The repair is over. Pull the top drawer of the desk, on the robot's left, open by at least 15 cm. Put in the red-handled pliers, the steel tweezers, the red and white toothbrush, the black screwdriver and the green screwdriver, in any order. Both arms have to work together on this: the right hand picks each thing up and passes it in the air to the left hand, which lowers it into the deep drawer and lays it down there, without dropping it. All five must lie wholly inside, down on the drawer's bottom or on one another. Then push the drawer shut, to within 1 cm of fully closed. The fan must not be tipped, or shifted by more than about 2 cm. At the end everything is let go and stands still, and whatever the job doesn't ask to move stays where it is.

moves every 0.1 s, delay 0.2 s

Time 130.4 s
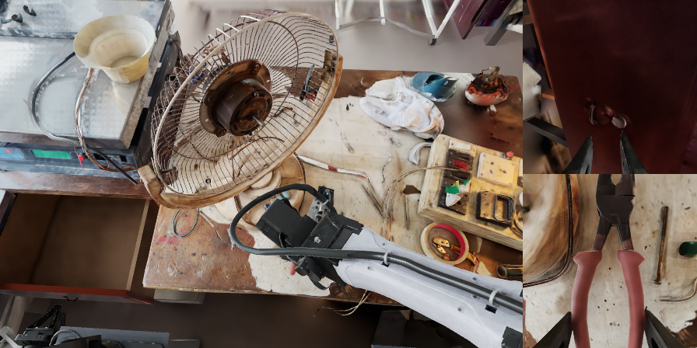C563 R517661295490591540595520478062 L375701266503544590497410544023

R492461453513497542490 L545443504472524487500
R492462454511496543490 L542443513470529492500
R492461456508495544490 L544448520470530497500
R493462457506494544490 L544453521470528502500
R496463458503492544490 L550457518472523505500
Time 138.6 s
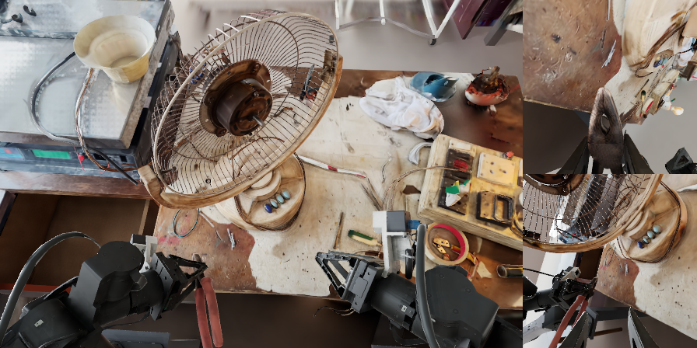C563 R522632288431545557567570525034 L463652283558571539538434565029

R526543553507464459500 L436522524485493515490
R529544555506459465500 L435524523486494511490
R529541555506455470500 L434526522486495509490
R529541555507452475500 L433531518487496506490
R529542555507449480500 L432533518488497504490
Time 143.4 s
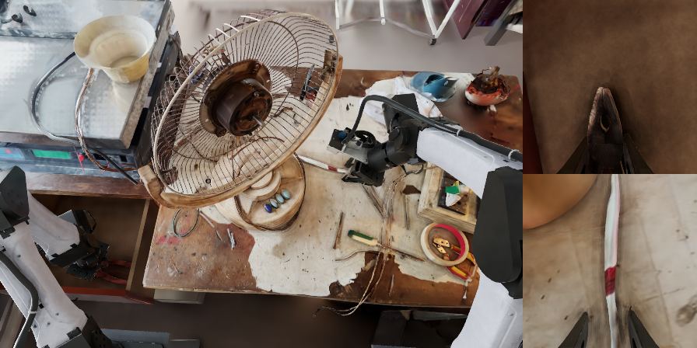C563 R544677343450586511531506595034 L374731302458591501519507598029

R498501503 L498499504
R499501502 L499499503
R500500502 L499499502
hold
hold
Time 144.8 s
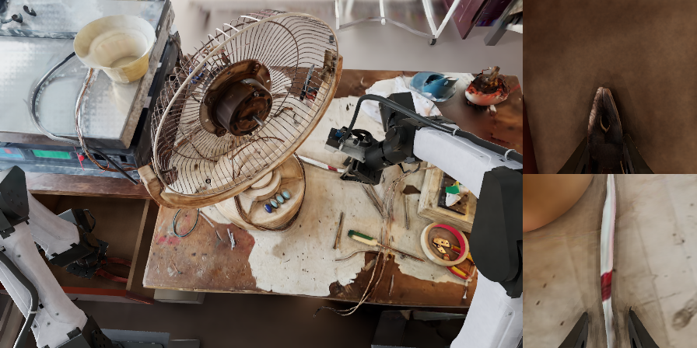C563 R544677344452587511532505595034 L373731303458591503519506598029

R502493499500500500488 L499494501500500500513
R505487499501500500492 L499490501
R507471497500503501492 L501479500
R509457493500506501492 L504470498
R506450485499516503492 L514460498500500497500
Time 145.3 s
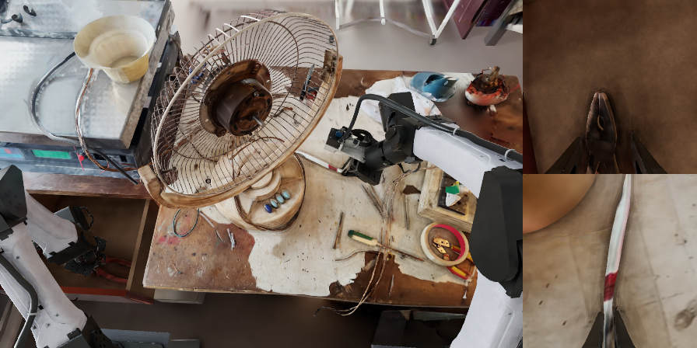C563 R543677342451587509532508594008 L372727305458590504519505598042

R503444482499527505492 L523456497501500495500
R498451468494538507492 L537455498503500492500
R493464460490545509492 L545456500505500490500
R487471453487549512492 L554455496506501488500
R483472449487551515492 L559454492506502487500
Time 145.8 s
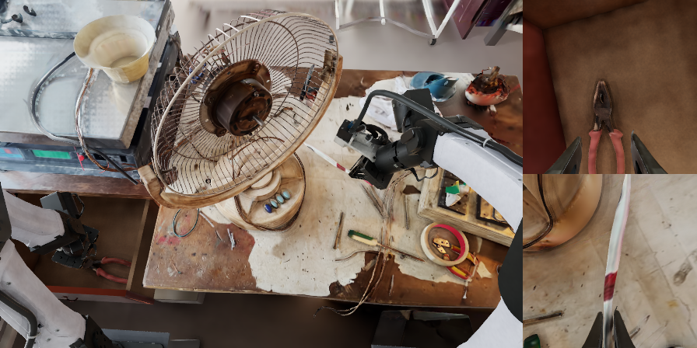C563 R544663333452586518558516580008 L379706307462592507521501598042

R479468446490551520492 L564452487508505486500
R476465444493551525492 L567452485509507485500
R470462441495546532492 L571454481510511484500
R468461440496542537492 L573457479511513483500
R468461440496534543492 L577462476512517481500
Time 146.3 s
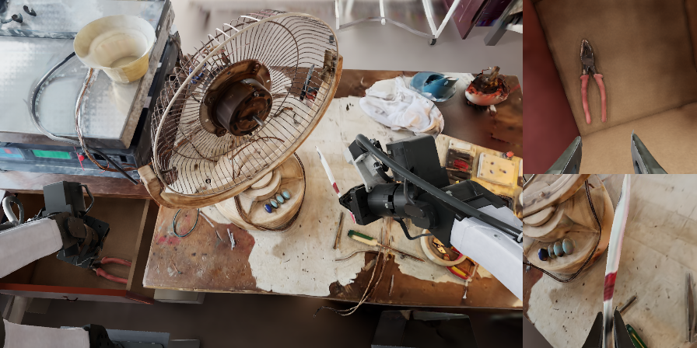C563 R533650312448575540584538538008 L403680303477595523531485594042

R470463442496529547492 L579466475512519480500
R474466446493522549492 L580469472513523477500
R478469449490517550492 L579471469512524476500
R483471453486512549492 L579471466512526473500
R486472455483508548492 L578471465512528472500
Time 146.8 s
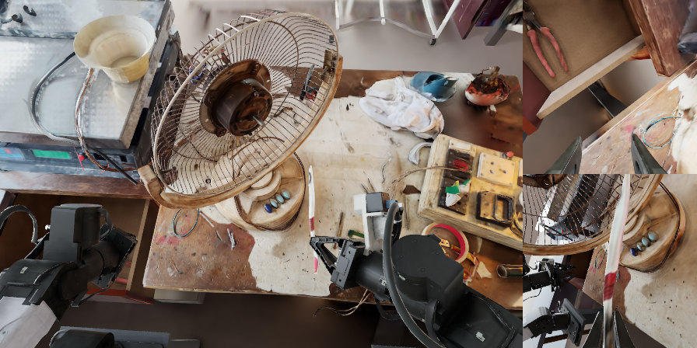C563 R515632287424533556553582523008 L434658294510585551551451571042

R488478465482506541492 L574472461510529470540
R489483474483505534492 L571471460509529469540
R493495488486506521492 L569466461508528467527
R496505498489506511492 L566465460506528467508
R502507504494506505492 L560463466504526467500
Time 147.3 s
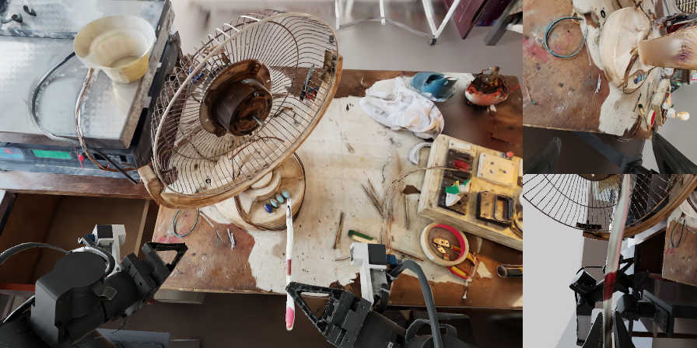C563 R504618269415496552501600509008 L464637280566551556543414527086

R506505503497504503492 L556462473503525468500
R507504502499503502492 L553464484501524474500
R507503500 L554472491500524480500
R506503500 L557493497497519491500
R506503500 L558509498496515498500
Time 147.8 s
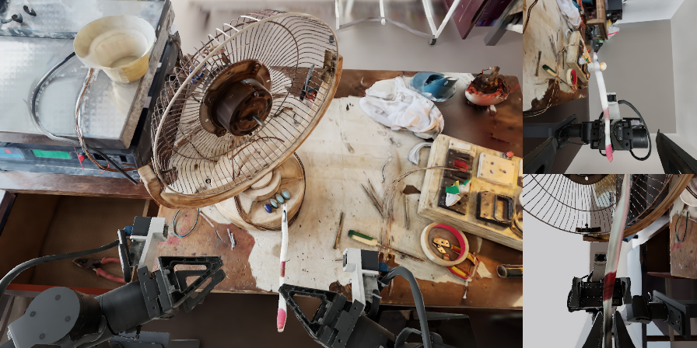C563 R503619270417496556498600504008 L485609273594494535495400499089

R505501500 L550514498496510501500
R503500500 L540505499498505499500
R502498500 L525502499
L516501501
L508512507498497503500
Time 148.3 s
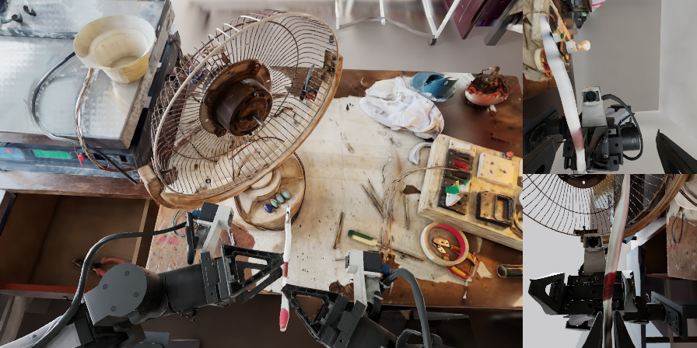C563 R504621270418497557498600503008 L503611273597491521491400502089

L505523512496495507500
L503521510496496506500
L502516507497497505500
L502514504497498504500
L503513503498499504500
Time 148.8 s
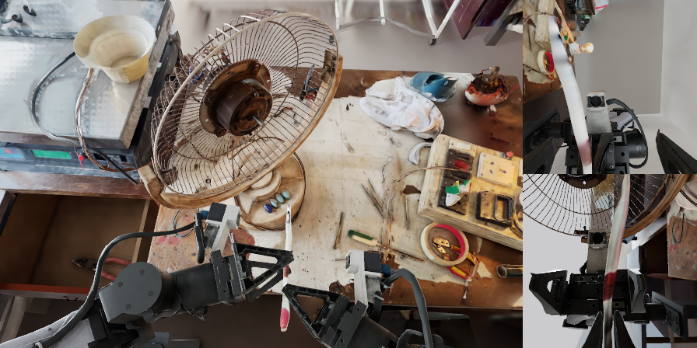C563 R504621270418496557498600504008 L505613275597494524493400503089

L502513503498499504500
L502513503498499504500
L502510502498499503500
L501507501
L500505501
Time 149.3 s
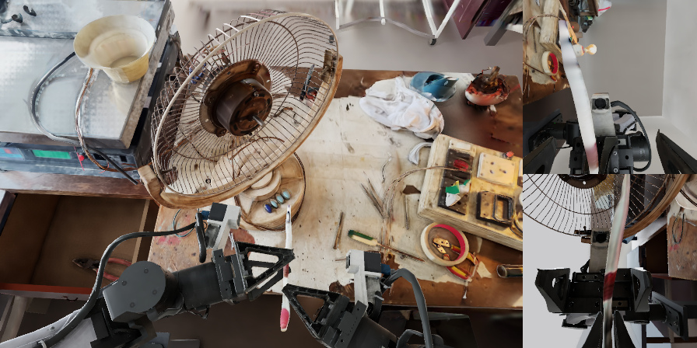C563 R504621270418496557498600504008 L505616276597496525495400505089

L500503501
L500502500
hold
hold
hold
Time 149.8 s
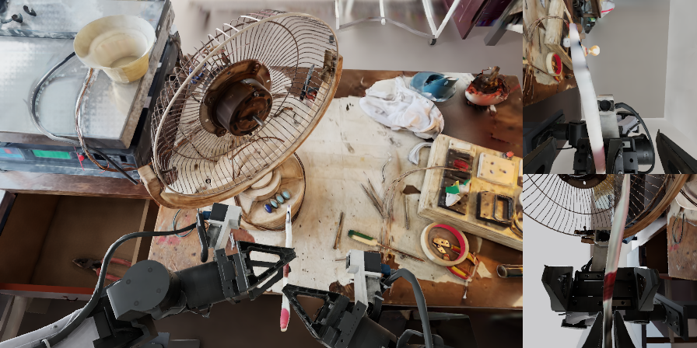C563 R504621270418496557498600504008 L505616276597497526496400505089

L501504500500500500469
L502508499500500500469
L502507500500500500460
L501506499500500501460
L500502498500501500460
L500501498501501500474
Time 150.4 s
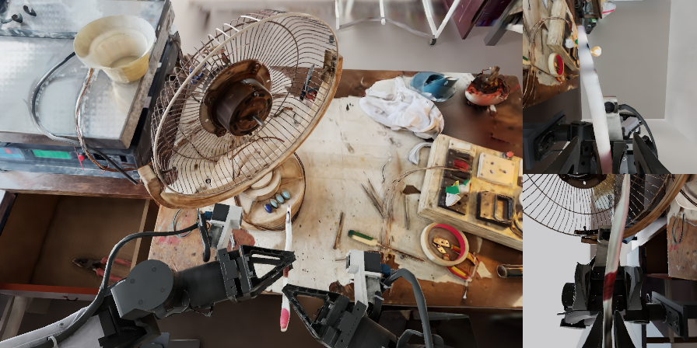C563 R504621270418496557498600504008 L506618277596498526497400506027

L500501497501501500488
L500500498503501500489
L500500498503501500489
L500501498503501500489
R500499500498500501522 L500501498503501500490
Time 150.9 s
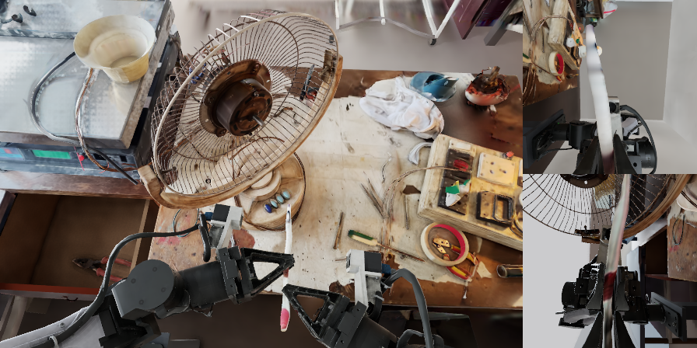C563 R505621270418496557499600505008 L506618277596498526496400508011

R500499500498500501522 L500500498
R500498500499500501516 L500502499
hold
hold
hold
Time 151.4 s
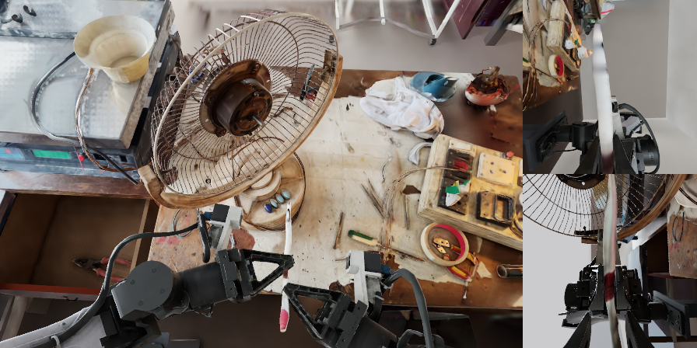C563 R505621270418496557497600502029 L506619276596497526496400503010

R506499500 L494501499497500500491
R513499499 L487502498496500500491
R521501501504500494500 L475510497488497502491
R527508505507501488500 L466515497481495503491
R524513511511500477512 L458527501471488505491
R517516515515498469512 L456533505464483506491
